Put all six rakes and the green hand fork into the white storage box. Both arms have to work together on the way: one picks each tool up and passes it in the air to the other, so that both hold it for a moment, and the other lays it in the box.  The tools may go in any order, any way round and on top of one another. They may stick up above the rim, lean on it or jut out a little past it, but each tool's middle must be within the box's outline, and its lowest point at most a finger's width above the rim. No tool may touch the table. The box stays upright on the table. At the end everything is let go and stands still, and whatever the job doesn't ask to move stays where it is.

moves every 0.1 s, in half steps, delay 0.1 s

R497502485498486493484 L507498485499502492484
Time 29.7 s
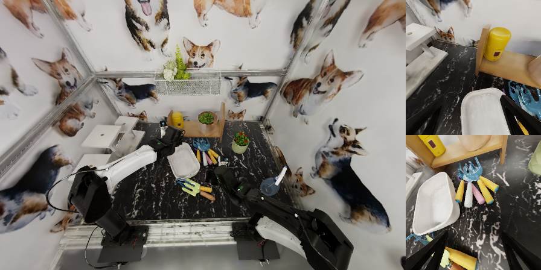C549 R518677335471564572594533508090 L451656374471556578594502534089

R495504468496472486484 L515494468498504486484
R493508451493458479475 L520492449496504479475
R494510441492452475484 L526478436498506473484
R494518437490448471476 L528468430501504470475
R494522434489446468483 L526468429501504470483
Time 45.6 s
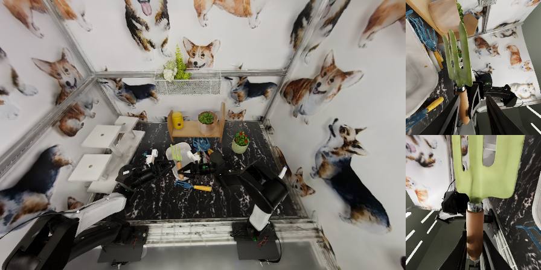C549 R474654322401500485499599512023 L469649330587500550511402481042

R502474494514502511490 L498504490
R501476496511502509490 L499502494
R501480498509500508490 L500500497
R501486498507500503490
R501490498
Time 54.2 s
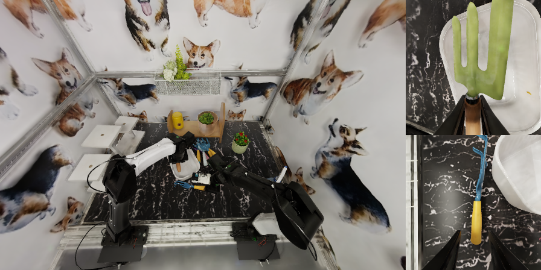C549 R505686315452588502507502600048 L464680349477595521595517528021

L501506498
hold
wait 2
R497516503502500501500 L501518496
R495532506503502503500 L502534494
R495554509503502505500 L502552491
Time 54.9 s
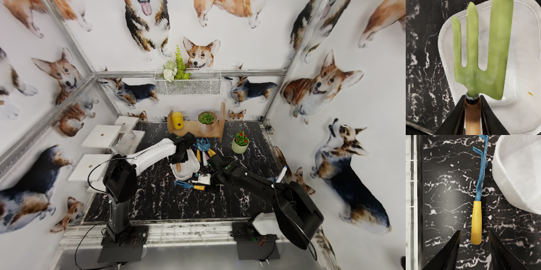C549 R505687314452588502507502600048 L464682349476595521595518527021

R493566512505502507500 L505558497
R490554515505502507500 L509566502504498498490
R488536518507502508500 L511570506
R485516522508502509500 L509558508
R489512517507502508500 L509542508
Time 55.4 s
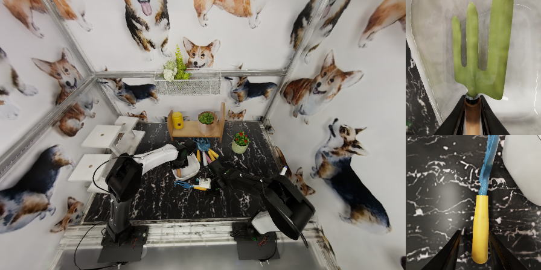C549 R506698314452587502507502600048 L463695347475595519594520527021

R493512512503502505500 L510522510505498497490
R495510509 L508512509505500497490
R497510507 L505508507
R498508506 L503508503
R498508506 L502506501
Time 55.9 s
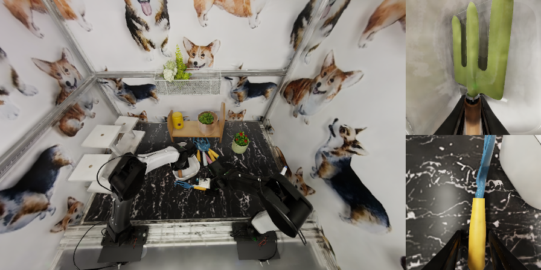C549 R505699315450586504507500600048 L464699348476595520594518528021

R499508504 L500506500
R499506504499502502460 L498506499500500500515
R499506504499502502460 L498504499499500502515
R499506504499502502472 L498504499499500502513
R499506502499502502478
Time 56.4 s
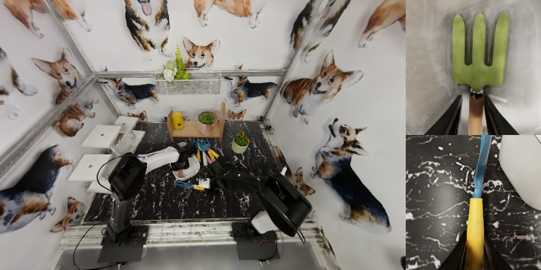C549 R504699315449586504507499600024 L464699348476595521594517528034

R500504500498502499478
R501504498498502499478
R504492495 L503486500
R505478494 L503472500
R506450489 L507446501505500494500
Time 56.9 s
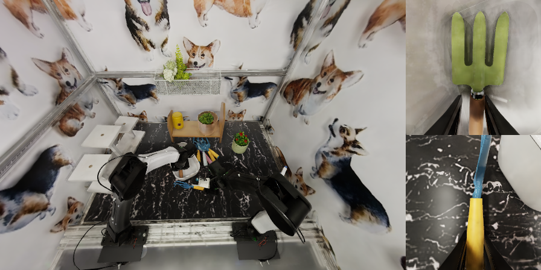C549 R504699316449586504508499600024 L464699348476595520594518528035

R506422487 L512424504508498486500
R500382490499506504490 L496392502517498475500
R493356492497510510490 L482360503523496465500
R494358501487520513490 L458348489528498456500
R496372505476526517490 L435362481528498453500
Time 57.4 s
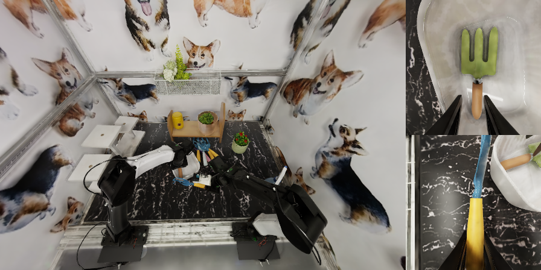C549 R505684315448585505511501599024 L463687347483595526595509530035

R495390516469530519490 L436380461525500453505
R493396525467532522490 L455386451523502455505
R481398536467532525490 L494382444528504453505
R472402542469532526490 L520380437529506451500
R459418541470530525490 L549400445526504454500
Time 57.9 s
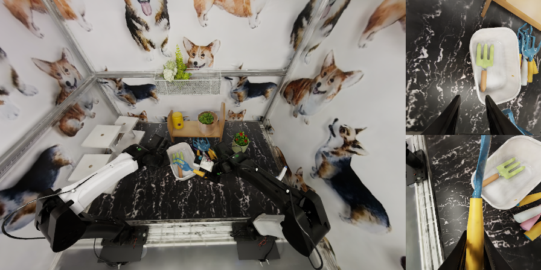C549 R503665322441580505531517594024 L451664338505591541593481533040

R450428540472528526490 L572420455522502456500
R454442532477522522490 L572448471516502464500
R447460524478524524490 L573468492518498461500
R442470521480526525490 L572474506521496458500
R449472518487522523490 L560470512521496461500
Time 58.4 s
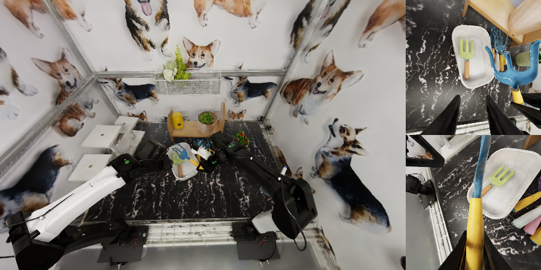C549 R496659330434575503545536582024 L461655330521584550588461528041

R448480510488522524490 L558466524525496459500
R455486505488522524490 L551462528529496457500
R460490502488520524490 L548466526528498458500
R462482503491520524490 L544462525528498458500
R464474507493518525490 L543456527531500458500
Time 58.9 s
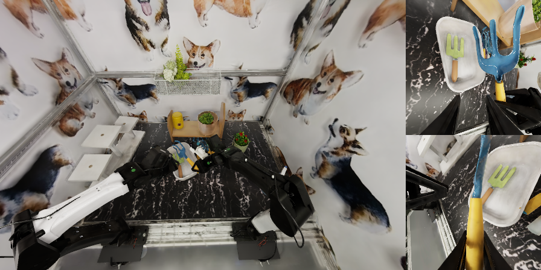C549 R490663331429571505554549568024 L468659332531576556580447528041

R465472505494518523490 L540454524530500460500
R471468505497514523490 L536452519527502463500
R472468503497516523490 L535448520528502461500
R472466503496518525490 L533448519529502457500
R472464503497520526490 L533452516529502457500
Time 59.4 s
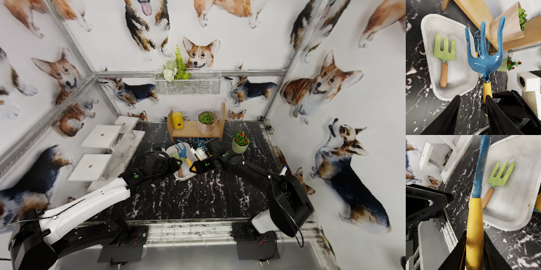C549 R487666331426567507559559555024 L472661335539566564572435524041

R475456506502514522490 L530448514526504464500
R478448508509508520490 L526440513522504469500
R483444512513504516490 L524434512520506475500
R485448509514500514490 L519442508516506480500
R488452506514498511490 L516450503514506483500
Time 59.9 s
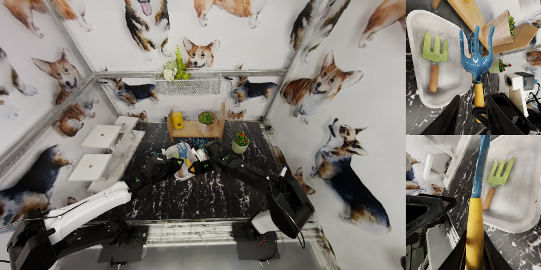C549 R486667331423563510560566546024 L474661337544558569564426521041

R489454504514498511490 L514452501514506483500
R489458504512498510490 L512458502511506486500
R490470502509498508490 L507474501508504491500
R493484502505498504490 L504492501
R496494502
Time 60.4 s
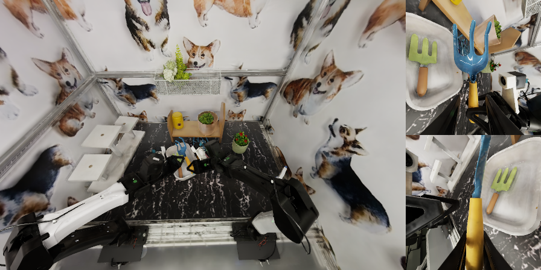C549 R485662331421559513557565550024 L476654337550550571559421514041

R497496503 L498506499
R497496503 L497506500
R497496503 L497506500
L497504500
L497504500
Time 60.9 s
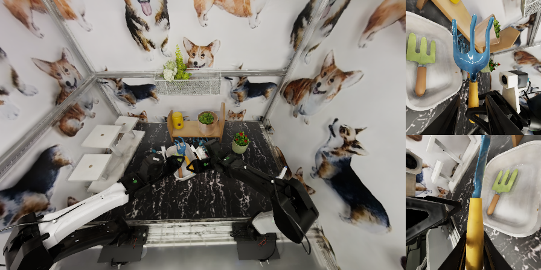C549 R484661332420558513556566551024 L477654337551550571559420514041

R500504500 L497504500
R501504498 L497504500
R503506500
R501504498
R501504498
R501504498 L506508512500500500500
R503504500 L511514524500502497500
R502504501 L527524537
R502504501 L539526544502504494500
R502504501 L541512535503504493500
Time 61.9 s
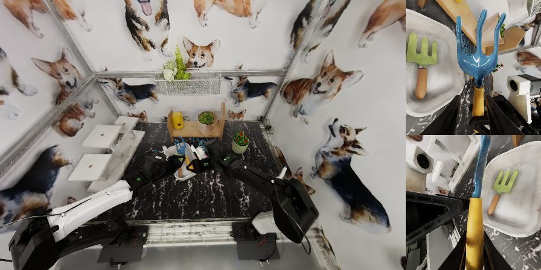C549 R484661332420559513556565550024 L478659340550552569560421516041

L536496529506504492500
R494490498505498504490 L527486521506502492500
R489488494505496507490 L521484519507502495500
R488486493503494505490 L519482518507502495500
R488486490502494507490 L519482515507502495500
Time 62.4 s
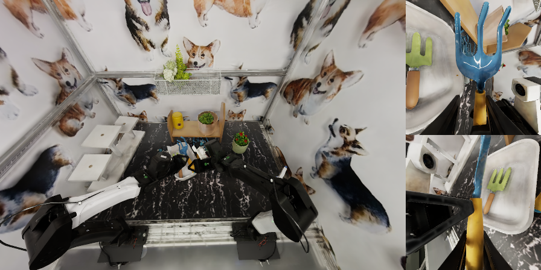C549 R486663333423561515560564548024 L481662343551551569559421515041

R488486490502494507490 L517482514504502495460
R502496504 L516478513505500494460
R510498513503506500490 L507490511503498500480
R510500510 L504494508500496500483
R508502509 L502494507500496500483
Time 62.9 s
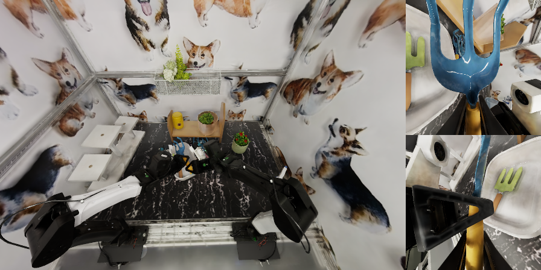C549 R483661331419558511555566551024 L483661344554549569558419512018

R508502506 L502496504500496500483
R506504505
R505504504 L497500503
R505504504500504497520 L496500505
R505506504500504497520 L496500502
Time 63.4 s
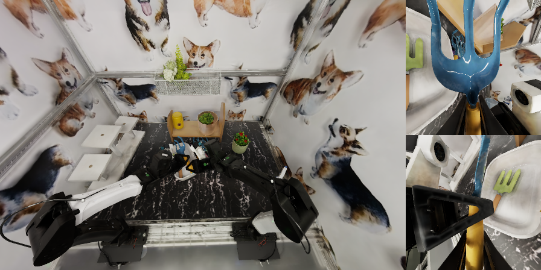C549 R484660331419558512555566551024 L484660344554549569558419512018

R504506501500502497517 L496500502
R505514497495502493500 L504494498
R507520495492502494500 L508490496503506497490
R505520494492502494500 L508490496503506497490
R515508497494502485500 L499484489495504506490
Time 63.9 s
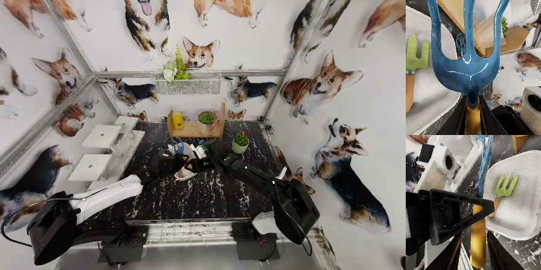C549 R484659333419556515555565553042 L482661345550550570558420516018

R526496500496504476500 L488480483487500516490
R549484516499504469500 L477494494481496523490
R565472531505502468500 L468516502479494527490
R560484525504500475500 L468532502481494523490
R571514529503502471500 L467560507477494528490
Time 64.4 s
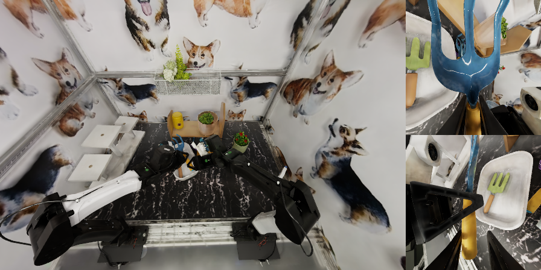C549 R488655334425565515562559552042 L482656346547556568561424520018

R585540538502506468500 L463582514474492533490
R587544544502504468500 L470574525477492532490
R572544545504498473500 L480560528480494528490
R563548543503496474500 L483552527483494527490
R561550542504496475500 L482550526483494527490
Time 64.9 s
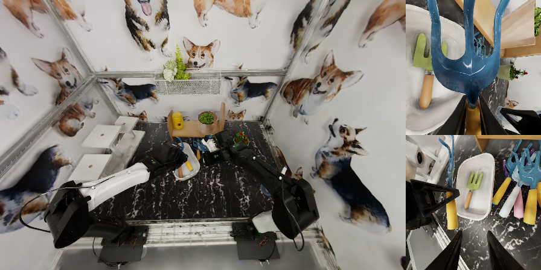C549 R503662342438576520574548548042 L480668350535571561571437532018

R559552542506496474500 L480552522482492529490
R557554543506496474500 L478552518479492529490
R548550539506496477500 L477546512480492528490
R545554536506496474494 L477546507478490531490
R539550534507496472494 L475546503477490532490
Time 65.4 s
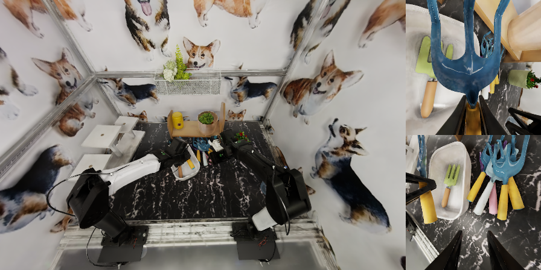C549 R515672349451584521581536547041 L480674355524580554577450540018

R529540528506496477500 L476540498479490529490
R526540526506498477500 L473540492476490530490
R524536524506500477500 L471538485475490531490
R521534522505500478500 L476536486476492530490
R517536517503500477500 L477532481481494523490
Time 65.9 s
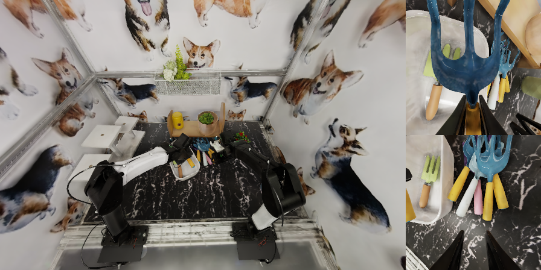C549 R520679353463590524585522547037 L479678358510588547580465548018

R514532514502500478500 L475528477485496519490
R510530510503500480500 L476522478489496514490
R505526507502498481500 L483518483491498511490
R503526505502498481500 L486516486494498511490
R503530503500500477500 L487516487495498509490
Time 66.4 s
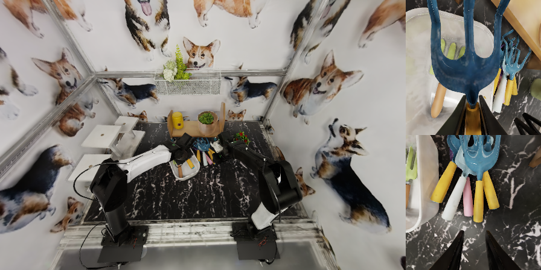C549 R523683356474593528588511546037 L477680357505590543581472551018

R503532503500502477500 L488514490494498508490
R503526500499502482500 L491512492495498506490
R503518503499502489500 L494510495
R503512503498502493500 L497502497
R500512500
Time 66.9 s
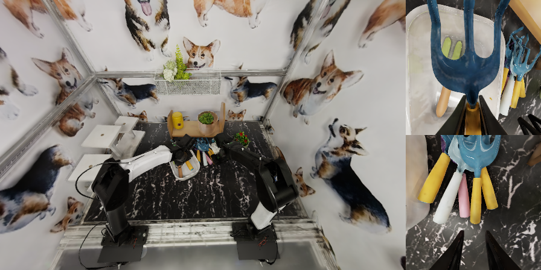C549 R524686356483594529589502546037 L476682355501592540582477552018

R498512499 L502496501
R496512499 L502496501
R496510499 L502496501
R497504500 L502496501
R497496503 L502496501
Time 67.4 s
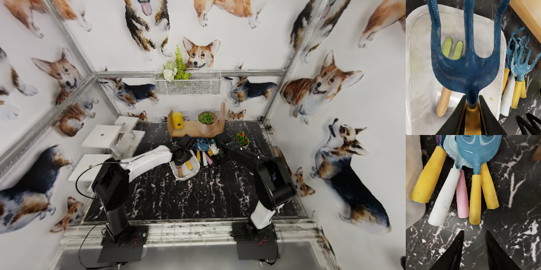C549 R524688355485595527589501546037 L476682355500592540582477552018

R497494503 L502496501
R499496502 L502496501
L502496501
L502496501
L502496501
L502496501
L502496501
L502496501
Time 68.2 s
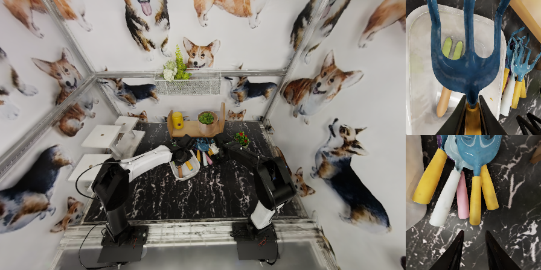C549 R524688356485595528589501546037 L476682355500591540582477552018

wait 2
R501514498 L504520501500502500490
R501528498500502500500 L509542502
R501544498 L509572502497504500490
R501558496500504500500 L504604495495506503490
R503544497 L498598490492504507490
R502534501 L495578491493504505490
R499526507 L498550496
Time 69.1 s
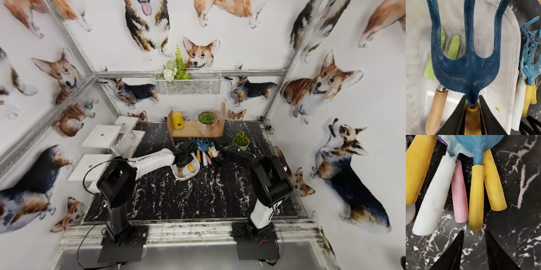C549 R524695355486595527589501545037 L477691356501591541582476552018

R499526504 L500540497
R503530500 L496542492496504502490
R503524497 L493542489493504505490
R501520498 L491542485492504507490
R504516501 L491542485491504505490
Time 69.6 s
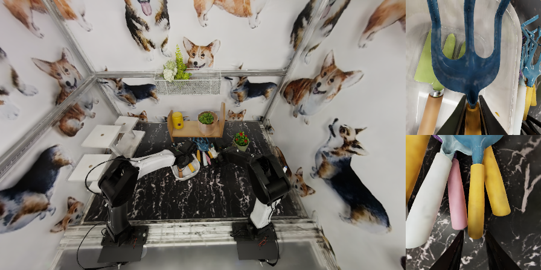C549 R523698356485595528590501544037 L478693357503590543582473551018

R509514502 L491540485491502505490
R514512501498498499494 L490538484491502505515
R519510505498496499494 L490538484491502505515
R518510507498494499500 L491532485493502505513
R518508507500492497500 L493524489495502503500
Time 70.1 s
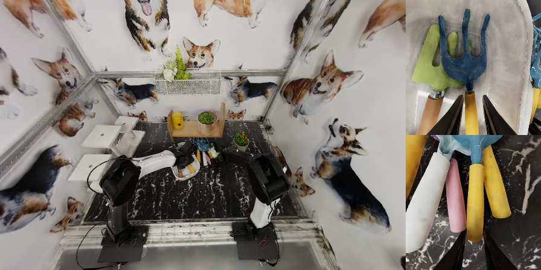C549 R524699356485595528590501545031 L477696356502591542583475551031

R511506506500490500500 L495498493
R508504506500488500500 L494476495
R502502510500488500500 L492448494501502496500
R499502514502488501500 L488426493505502494500
R497500513500490503500 L491424495506502492500
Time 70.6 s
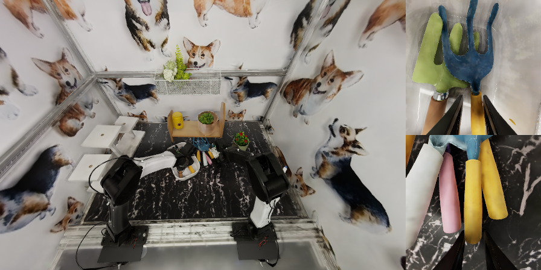C549 R525700357485595527588500548031 L476697354501592539584478550031

R496500515500492503500 L490416497511504486500
R495500516500492503500 L488426496514504483500
R496500515499494502500 L485444496511504486500
R497500510 L490442502514504483500
R497500507 L495442509515504481500
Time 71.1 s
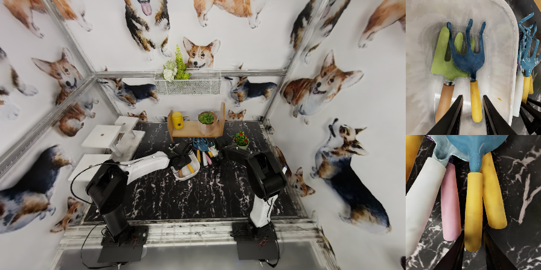C549 R524699360484595527586500551031 L475688352508590542584471546031

R498500506 L497442507515502481500
R499502504 L498444509515502484500
R499502504 L500446510515502484505
L498450509515502484505
R497502503 L497448507517502483500
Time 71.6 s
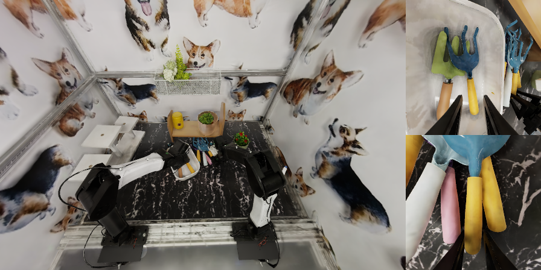C549 R524699360485595527586500551031 L475684352515587546583463543035

L497448510517502483500
L501454511520504478500
L504460514523506475500
L506466512519504479500
L507460516517502483500
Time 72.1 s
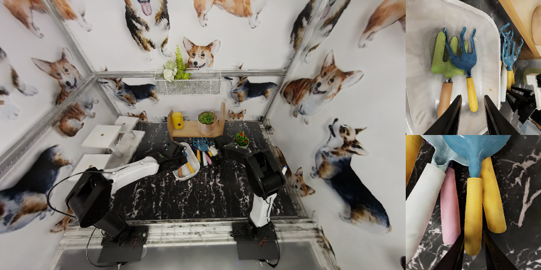C549 R524700361484595527586500551031 L474683351522584550581455539036

L509452520516500487500
L505456517513500490500
L500460513510500490500
L501460511510500490500
L500466510509498492500
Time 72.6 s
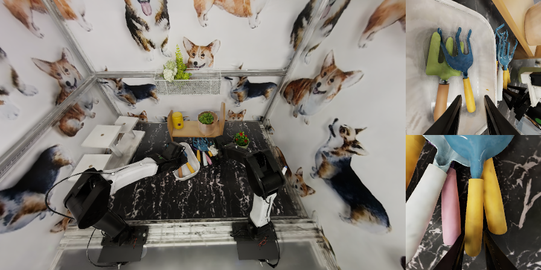C549 R523700361484595526585500552031 L475681352526581552579451536036

L501480506505498497500
L500496503
hold
L498504499
hold
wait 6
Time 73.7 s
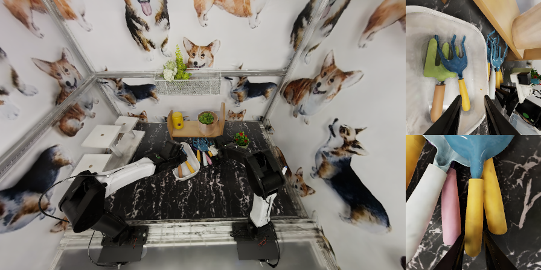C549 R523700361483595526585500552031 L475678353528578555577447535036

hold
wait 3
R497500503
R494500508
R492500509
R494498508
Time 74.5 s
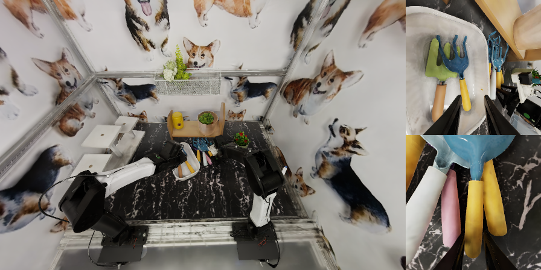C549 R523700362483595526585501552031 L475678353528579555578448535036

R497498503
hold
R499500502501500498469
R499500502503500500469
R500500503501502498477
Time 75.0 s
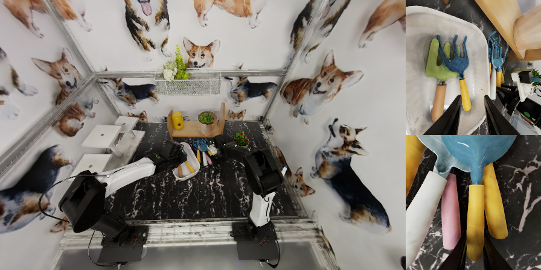C549 R523700362483595526585501552024 L475678353528579555578448536036

R500500503501502498477
R500500503503502500477
R504496498499500504490
R505494494495500509490
R507490485492498517490
R509486476487496523490
R511480468486496524490
